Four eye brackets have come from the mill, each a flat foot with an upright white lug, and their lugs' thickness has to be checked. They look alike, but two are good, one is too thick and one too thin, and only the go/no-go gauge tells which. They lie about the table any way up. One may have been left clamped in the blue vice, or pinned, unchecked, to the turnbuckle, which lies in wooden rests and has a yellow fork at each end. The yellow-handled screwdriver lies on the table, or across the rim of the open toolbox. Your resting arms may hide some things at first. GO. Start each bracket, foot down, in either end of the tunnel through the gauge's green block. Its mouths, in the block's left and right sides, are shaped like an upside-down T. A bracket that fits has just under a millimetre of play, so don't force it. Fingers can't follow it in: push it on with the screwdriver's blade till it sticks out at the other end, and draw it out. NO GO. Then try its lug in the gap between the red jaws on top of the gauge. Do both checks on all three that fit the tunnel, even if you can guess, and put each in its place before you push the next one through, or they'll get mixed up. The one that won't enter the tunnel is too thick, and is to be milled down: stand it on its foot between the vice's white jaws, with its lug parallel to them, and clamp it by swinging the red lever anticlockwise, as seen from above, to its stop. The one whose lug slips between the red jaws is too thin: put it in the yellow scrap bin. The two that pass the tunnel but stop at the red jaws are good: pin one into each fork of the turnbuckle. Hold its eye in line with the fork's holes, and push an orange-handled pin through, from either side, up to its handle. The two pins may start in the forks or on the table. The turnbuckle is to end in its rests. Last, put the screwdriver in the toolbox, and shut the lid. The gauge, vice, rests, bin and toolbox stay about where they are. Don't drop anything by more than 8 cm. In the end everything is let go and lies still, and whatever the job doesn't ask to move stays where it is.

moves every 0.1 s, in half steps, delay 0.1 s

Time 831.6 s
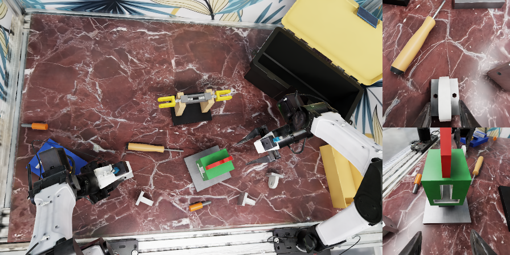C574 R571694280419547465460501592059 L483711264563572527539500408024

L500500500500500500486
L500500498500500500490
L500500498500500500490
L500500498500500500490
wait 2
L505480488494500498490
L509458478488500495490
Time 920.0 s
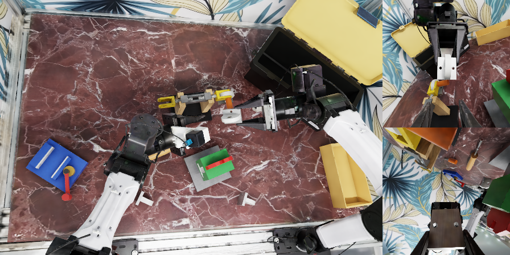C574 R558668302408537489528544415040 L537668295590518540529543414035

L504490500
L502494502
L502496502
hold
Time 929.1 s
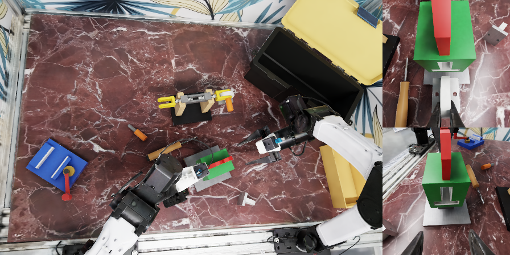C574 R571693279417545467463500593055 L529693263560575528540502408010

hold
hold
L504496500
L510492502500500498491
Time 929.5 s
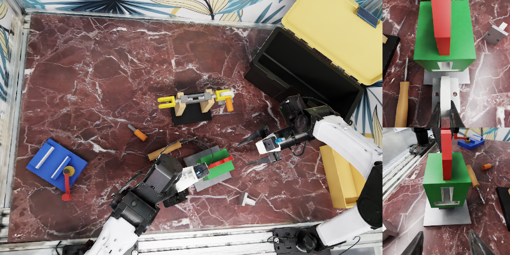C574 R571693279417545467463500593055 L529693263560575528540502408010

L516494505498500496491
L518496507
L514498507
L510496504
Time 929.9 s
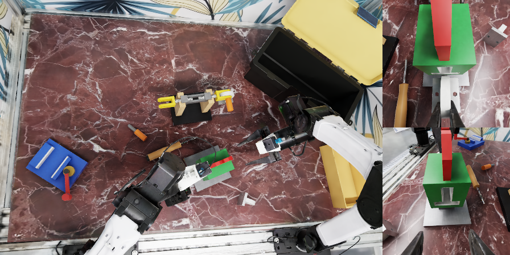C574 R571693279417545467463500593055 L531693263559576527540501408010

L508492504502500494491
L508492504504500494491
L506492504
L506494502
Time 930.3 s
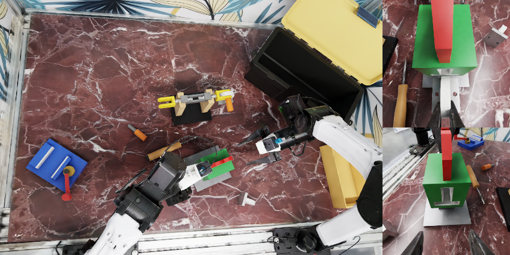C574 R571693279417545467463500593055 L531692263560576527540501408010

L504496500
hold
hold
L500502496
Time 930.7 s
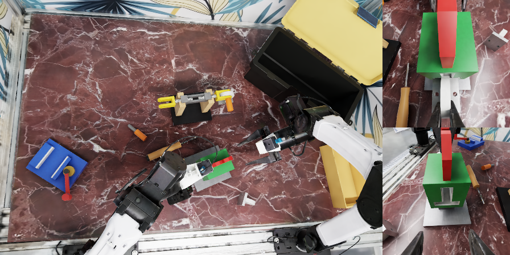C574 R571693279417545467463500593055 L532692264561574528541502409010

L500502496
L500502496
L500502496
L500502496
hold
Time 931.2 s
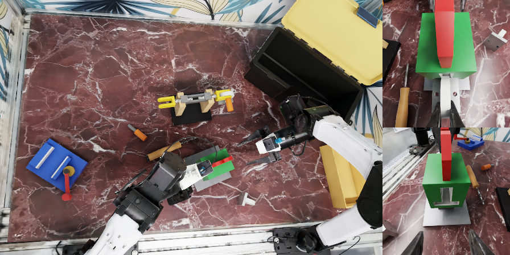C574 R571693279417545467463500593055 L532692264561574528540501408010

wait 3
L500500500498500502491
L500500502
L504496504
L506492506
L512494509
L515494511
L515494511
L519492513
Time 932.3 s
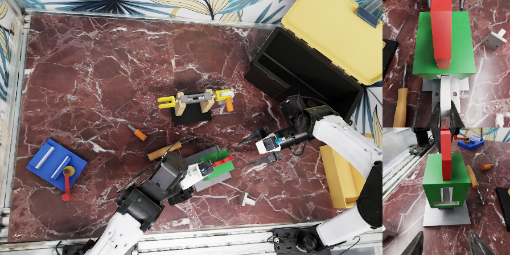C574 R571693279417545467463500593055 L533692264561575527540501408010

L521494513
L523494513
L525496513
L525496513
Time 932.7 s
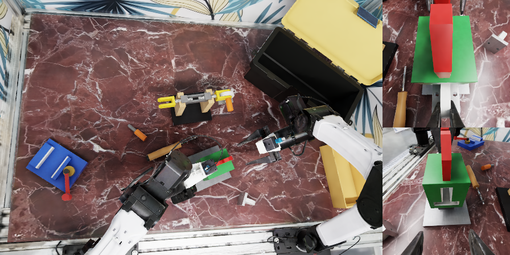C574 R571693279417545467463500593055 L535692265561575527540501408010

L523498513
L517498511
L512498509
L508498506
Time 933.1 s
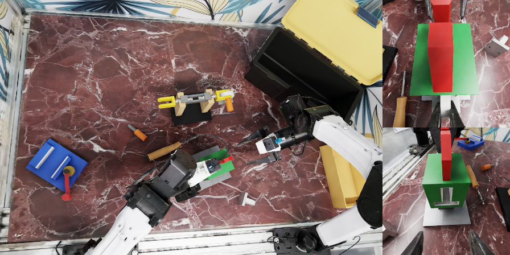C574 R571693279417545467463500593055 L537692266561574528540501408010

L508498506
L508498506
L506498504
hold
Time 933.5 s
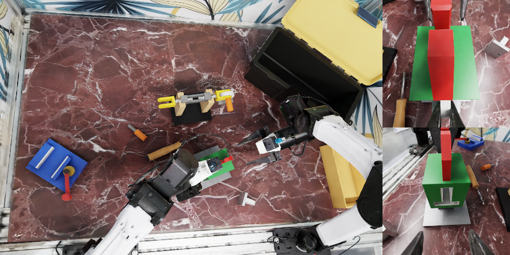C574 R571693279417545467463500593055 L538692266561574527540501408010

hold
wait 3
L498500502500500502519
L498500502500500502519
L498500500500500502515
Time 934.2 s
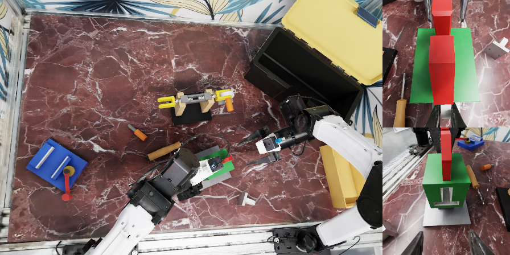C574 R571693279417545467463500593055 L538691267561574527540501408020

L496508498
L496508498
L496508498
L477498485494500506500
L457488472490500508500
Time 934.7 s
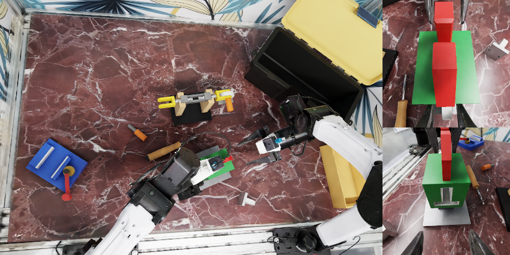C574 R571693279417545467463500593055 L538691266561575527540501408028

L448464465492504506500
L448440467498510500500
L428448491506514494528
L405470511510516490528
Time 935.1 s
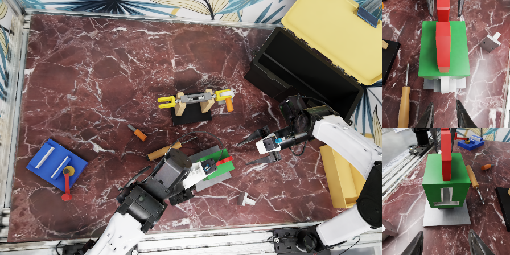C574 R571693279417545467463500593055 L531686264560576526540500408034

L384524542510508496514
L381562560510506498500
L411596560504504500500
L441606561504502498500
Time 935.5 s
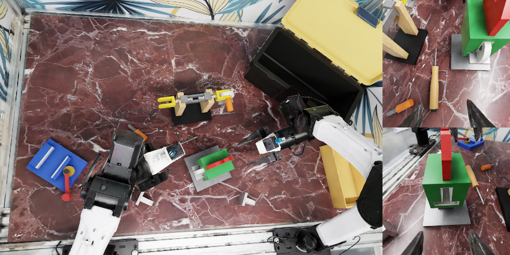C574 R571693279417545467463500593055 L510689274558575532546503411055

L490584536502508496500
L513564517500508496500
L518530507504506494500
L516514499504504494500
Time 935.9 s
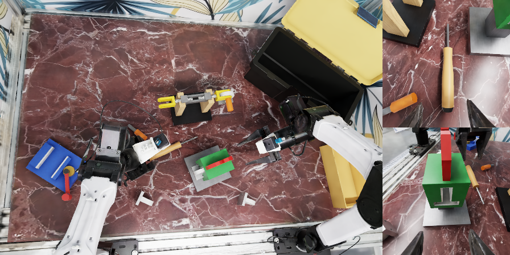C574 R571693279417545467463500593055 L506704280556577529546499411055

L508504496502502494500
L506502492
L506504490
L507504488
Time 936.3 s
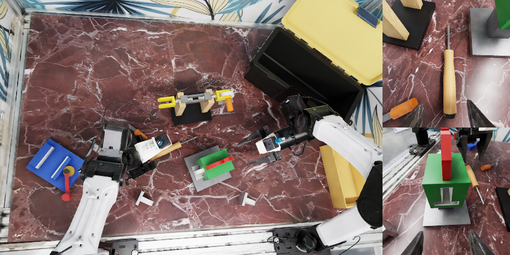C574 R571693279417545467463500593055 L506704281557576530545501411055

L504504490
L504502492
L502500496
hold
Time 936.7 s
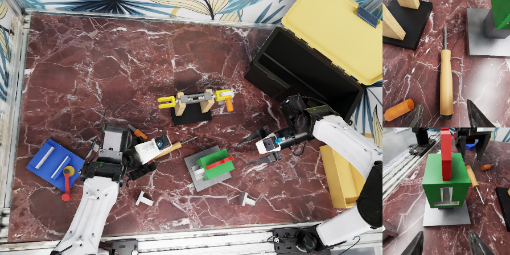C574 R571693279417545467463500593055 L507705280559576529544500410055

hold
hold
hold
L511510513504500500500
L523518525508502500500
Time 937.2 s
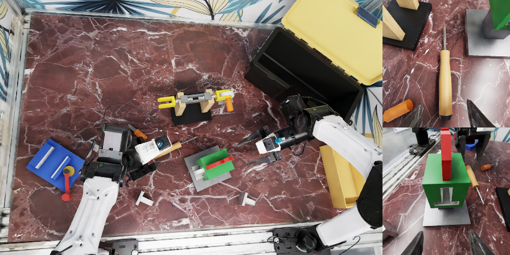C574 R571693279417545467463500593055 L507705280559575529544500410055

L529530525506502500500
L527536523
L521534521
L519532523502496504500
